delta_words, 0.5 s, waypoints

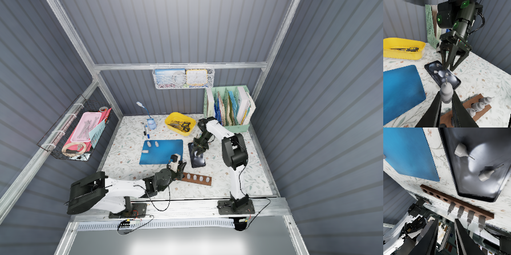R 11 780 424, -48 78 -40, 88 45 -17, 27. L -57 751 344, 57 28 77, 82 -17 -54, 19. Camera 892, -1 77 63, 100 1 0

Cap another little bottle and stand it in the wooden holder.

R left 2 down 14 away 48 tipaway 34 ccw 31 tipleft 1 open 1 L left 22 down 69 near 30 tipnear 1 ccw 21 tipleft 7 close 5
